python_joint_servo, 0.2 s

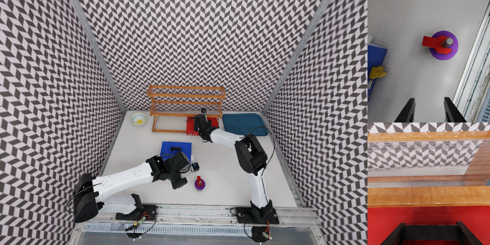R joints 35 123 88 -3 32 21, 519 -51 127, 85 -5 -53, -5 -100 2, 64. L joints -59 69 51 -48 4 10, 131 65 136, 14 -38 -91, -94 -34 0, 38. Camera -139 46 908, 64 3 -77, 3 -100 -1
right.servo_j([0.608, 2.138, 1.541, -0.058, 0.560, 0.368])
right.gripper.move(0.064)
left.servo_j([-1.035, 1.202, 0.885, -0.839, 0.063, 0.174])
left.gripper.move(0.038)

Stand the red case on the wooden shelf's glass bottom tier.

right.servo_j([0.604, 2.166, 1.519, 0.005, 0.542, 0.356])
right.gripper.move(0.052)
